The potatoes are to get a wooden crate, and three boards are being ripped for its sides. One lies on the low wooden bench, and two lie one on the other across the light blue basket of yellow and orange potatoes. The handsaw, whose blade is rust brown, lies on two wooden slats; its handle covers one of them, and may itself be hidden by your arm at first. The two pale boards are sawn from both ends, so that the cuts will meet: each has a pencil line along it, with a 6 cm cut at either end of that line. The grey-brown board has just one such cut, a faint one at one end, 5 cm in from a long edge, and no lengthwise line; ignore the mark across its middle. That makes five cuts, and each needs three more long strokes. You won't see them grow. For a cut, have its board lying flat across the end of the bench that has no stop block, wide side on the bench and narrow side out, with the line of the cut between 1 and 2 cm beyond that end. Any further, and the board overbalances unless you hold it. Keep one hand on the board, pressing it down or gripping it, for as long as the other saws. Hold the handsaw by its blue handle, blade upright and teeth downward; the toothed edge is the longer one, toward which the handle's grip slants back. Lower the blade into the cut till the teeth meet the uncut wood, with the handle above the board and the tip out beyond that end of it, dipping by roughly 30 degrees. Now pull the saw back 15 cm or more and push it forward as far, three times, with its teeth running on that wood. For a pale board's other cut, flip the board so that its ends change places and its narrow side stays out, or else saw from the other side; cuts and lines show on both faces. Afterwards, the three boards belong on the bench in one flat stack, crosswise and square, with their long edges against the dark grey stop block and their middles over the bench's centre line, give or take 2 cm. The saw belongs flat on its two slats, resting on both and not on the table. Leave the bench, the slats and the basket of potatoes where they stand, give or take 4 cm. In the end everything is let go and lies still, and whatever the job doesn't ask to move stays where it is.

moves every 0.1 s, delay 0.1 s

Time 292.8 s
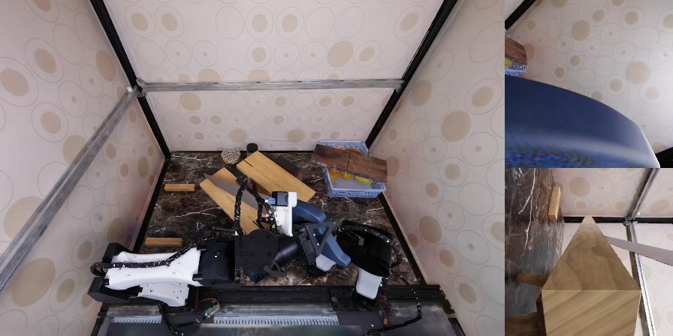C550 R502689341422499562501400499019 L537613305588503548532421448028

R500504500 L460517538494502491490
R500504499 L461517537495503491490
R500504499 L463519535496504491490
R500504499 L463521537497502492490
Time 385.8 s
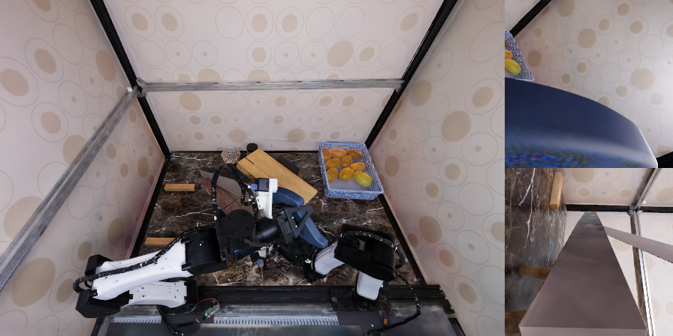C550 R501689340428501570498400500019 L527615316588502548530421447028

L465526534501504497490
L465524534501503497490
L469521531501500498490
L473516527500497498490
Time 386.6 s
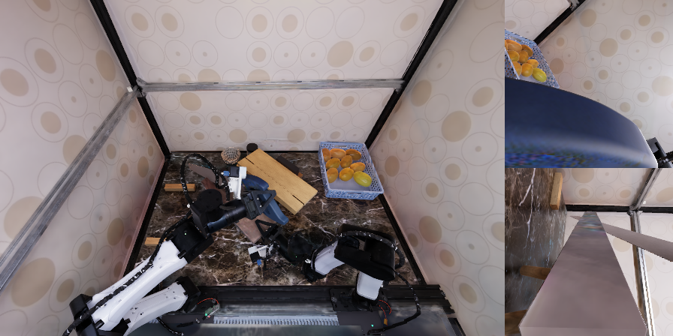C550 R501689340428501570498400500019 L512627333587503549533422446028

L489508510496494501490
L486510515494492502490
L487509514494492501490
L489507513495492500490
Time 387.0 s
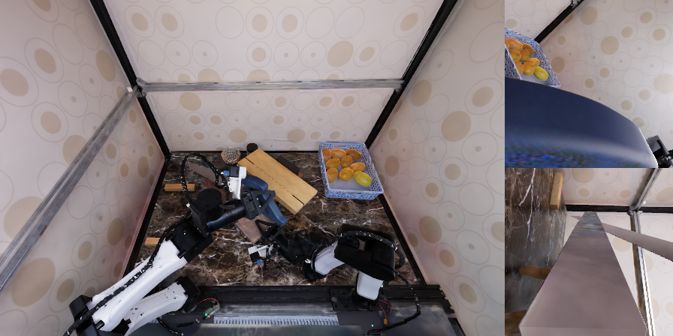C550 R501689340428501570498400500019 L511628333588505548533423446028

L489506513495492500490
L489506513495492500490
L489506513495492500490
L490505513495491500490
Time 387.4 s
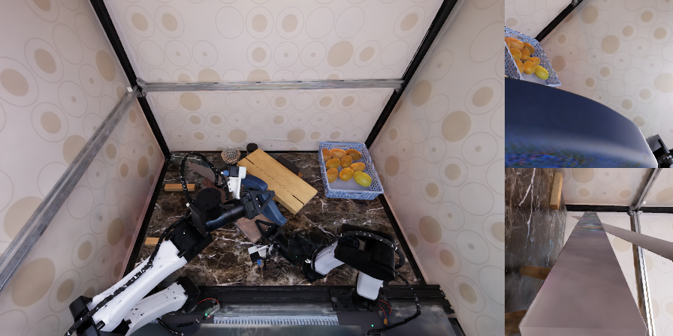C550 R501689340428501570498400500019 L511628334588505548534423446028

L490505512495492500490
L491505511495492500490
L492505510495492500490
L493505508496493500490
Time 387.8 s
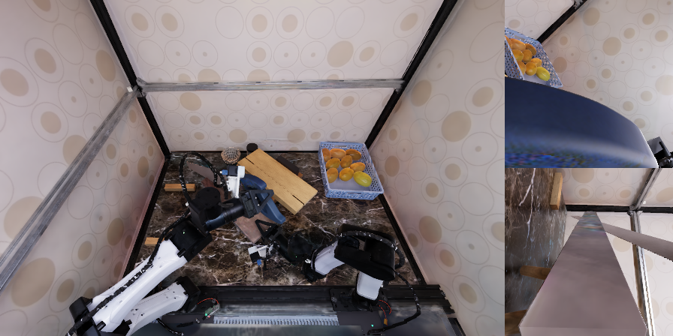C550 R501689340428501570498400500019 L510628335587505550535422448028

L495505506496495500490
L497504503497497500490
L499503501
L500502499
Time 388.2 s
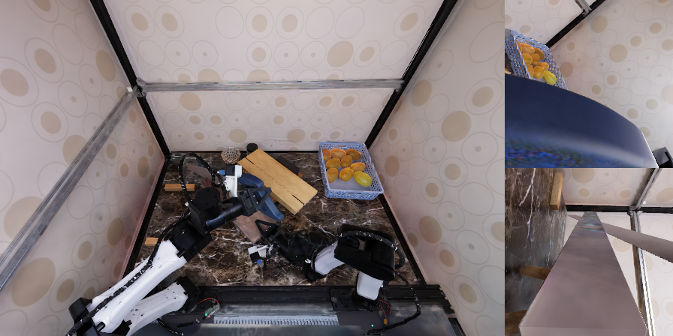C550 R501689340428501569498400500019 L508629337584507555538421452028

L501501498
L502500497
L503498496
L503498496501503499490
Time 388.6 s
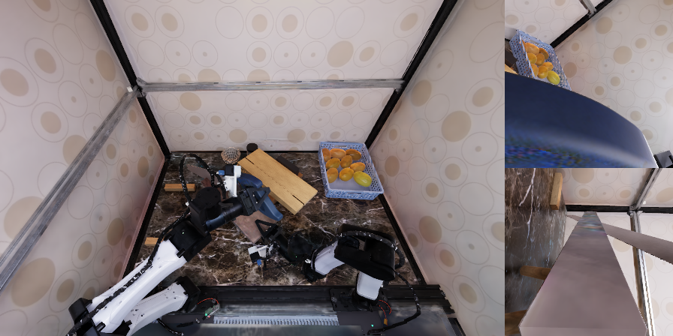C550 R501689340428501569498400500019 L508630338583508555539420454028

L503498496501503499490
L503498496
L503498497
L503498497
L501494499501502501490
L498490501500500502490
L497483503499500503490
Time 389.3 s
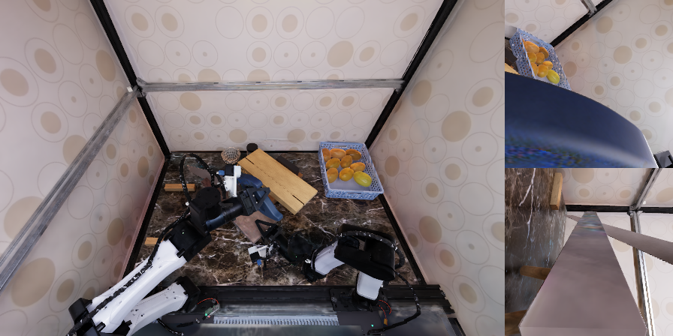C550 R501689340428501569498400500019 L508630337583509555539420455028

L495476505499499504490
L492466504499498504490
L489459501500497504490
L490469500502497504490
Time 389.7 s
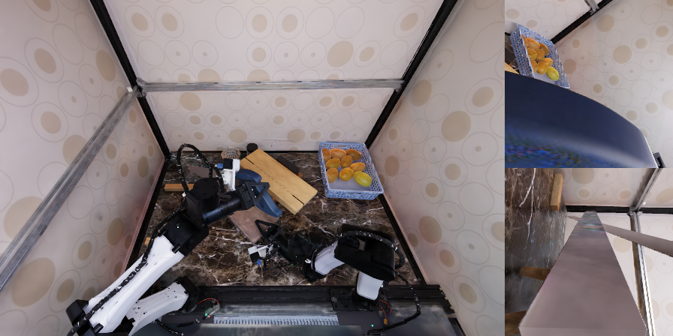C550 R501689340428501569498400500019 L507621338583513554540418459028

L489470496503498503490
L490473491503499503490
L491467486504501502490
R501498500499501499490 L492456483507502500490
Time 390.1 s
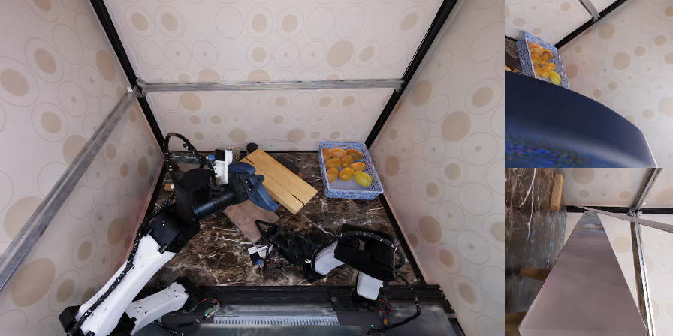C550 R501689340428501569498400500019 L502613336580515558543418462028

R501496500499501496490 L493452482509503498490
R501484501500501497490 L497459485509503498490
R501474501 L500468489508503499490
R501469501502501501490 L504482495506503500490
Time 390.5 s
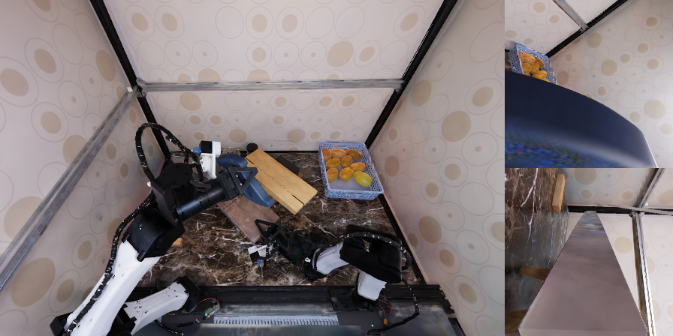C550 R501687340428505569495400502019 L498600332580509559540419458028

R501466501504501503490 L506490497505504501490
R500464502505501506490 L507493498505504501490
R500461502506501508490 L507492498505504501490
R500461502507501509490 L507490497506504500490
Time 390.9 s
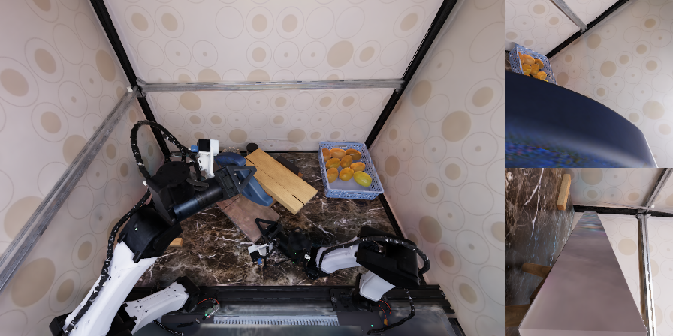C550 R501685340428510569490401504019 L497600331580510559541418459028

R500459501507501510490 L507489497507504500490
R500456502508501512490 L506488497507503500490
R500454502508501512490 L504488497507503499490
R500452502508501513490 L503489497506502499490
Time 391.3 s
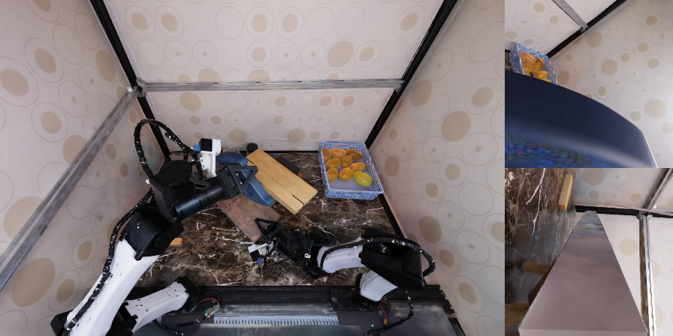C550 R501685339428511568489401504019 L499599331581510558541420457028

R500450502509501514490 L501492498504501499490
R500450502509501514490 L500495499
R499451502509501515490 L500498500
R499451502509501515490
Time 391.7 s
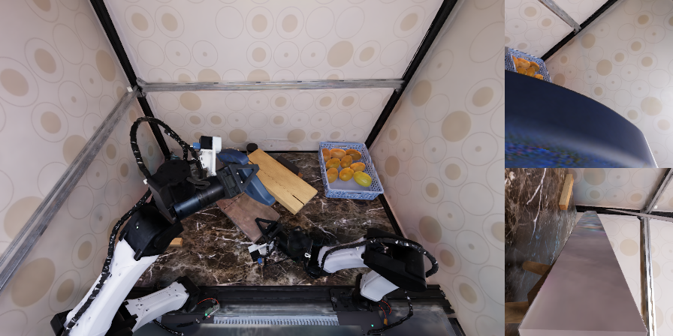C550 R501685339428512568488401505019 L499597331581507558540421453028

R499451502509501515490
R499451502509501515490
R499451502509501515490
R499454502509501514490
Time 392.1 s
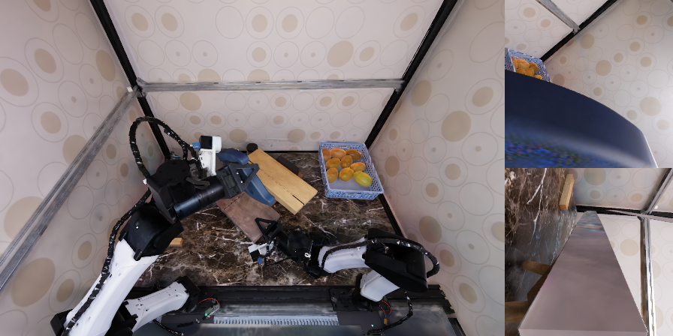C550 R501684339428512568488401505019 L499597331581507558540421453028

R499455502509501515490
R498456503508501515490
R498457503508501515490
R498458503508501515490
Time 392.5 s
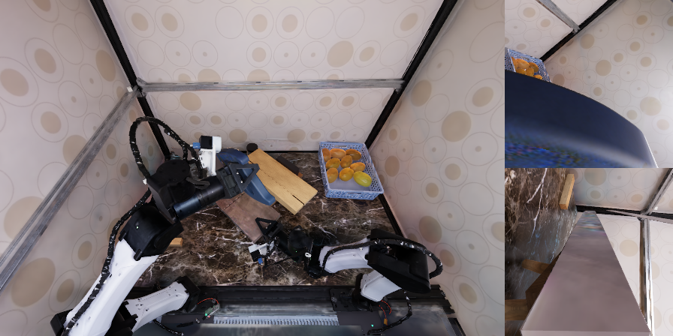C550 R501684339428512568487401504019 L499597331581507558540421453028

R498459503508501515490
R498459502507501516490
R499459503507501516490
R499459503507501516490
R499460502507501515490
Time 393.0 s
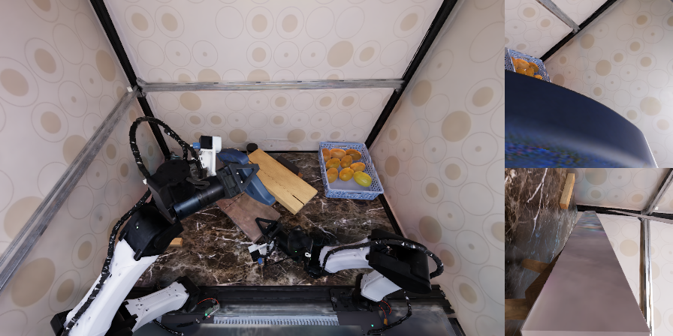C550 R501684339429513569486401504019 L499597331581507558540421453028

R498461502507500515490
R498462501507500515490
R498466500507499514490
R498470499506499513490
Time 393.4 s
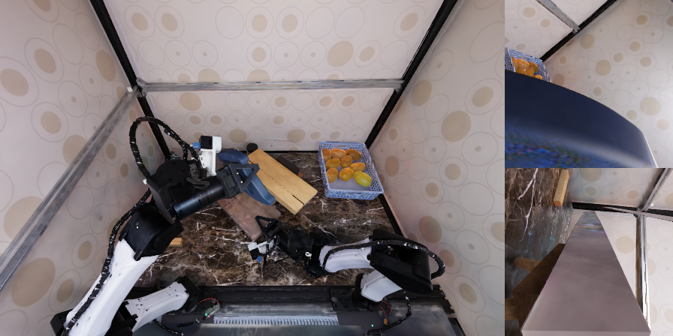C550 R501680340429509570490401502019 L499597331581507558540421453028

R499474499505499511490
R499479499504499509490
R499483499503499507490
R499488499503499505490
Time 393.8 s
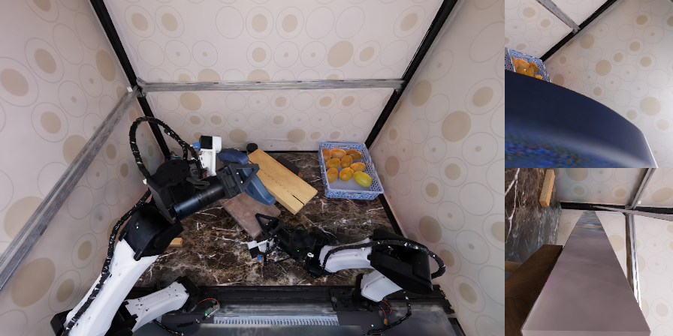C550 R501676340429502570496400499019 L499597331581507558540421453028

R499492499502499504490
R500496499
hold
R499503499
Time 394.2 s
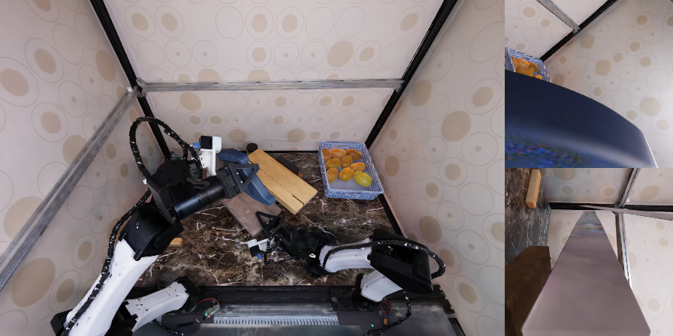C550 R501673340429497570501400497019 L499597331581507558540421453028

R499505499
R499505499
R499505500
R500505500
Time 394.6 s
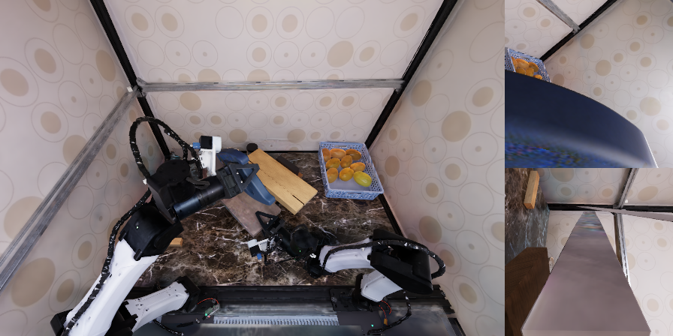C550 R501672340428497570502400497019 L499597331581507558540421453028

R500505500
R500505500
R500505500
R500505500
R500505500 L498510489501508505490
R500505500 L495519478503515510490
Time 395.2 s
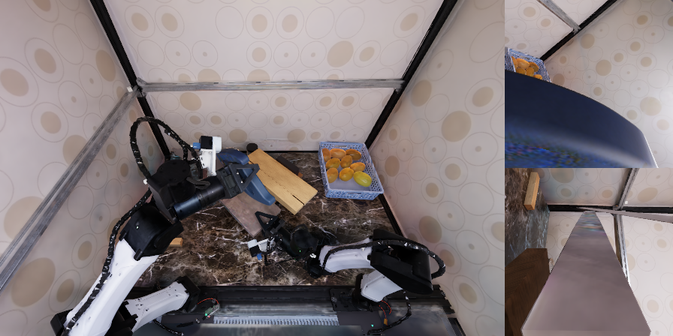C550 R501672340428497569502400497019 L499597331582507557540421453028

R500505500 L485530468506519514490
R500505500 L475536462509519517490
R508507498498499497490 L469545463511517518490
R515509496496497497490 L469552467512516518490
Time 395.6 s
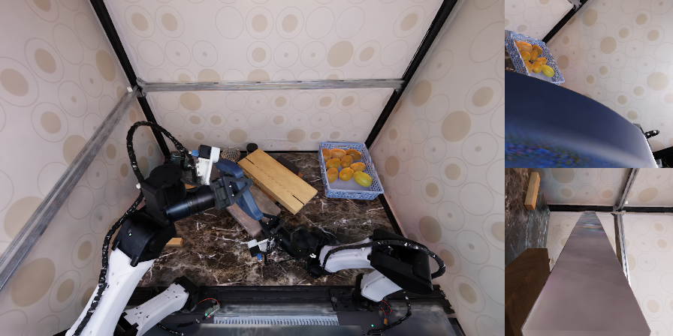C550 R501673340428497569501400497019 L492608324587518547544428446028

R533513492494495496490 L474560475510515517490
R548513492493495496490 L479564480508514515490
R557507491493494499490 L484560483508514512490
R557501489494492501490 L486556485508513510490
